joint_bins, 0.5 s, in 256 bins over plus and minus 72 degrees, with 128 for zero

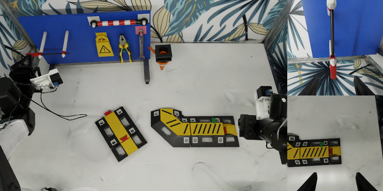R joints -4 55 56 -58 1 -1, 245 -322 204, 53 -4 -85, -5 -100 1, 63. L joints 18 88 43 39 15 91, 455 404 238, 99 4 -11, -11 -1 -99, 58. Camera -10 -2 861, 48 2 -88, 1 -100 -2

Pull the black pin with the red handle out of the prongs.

128 128 128 128 128 128 177 128 128 129 127 128 128 164
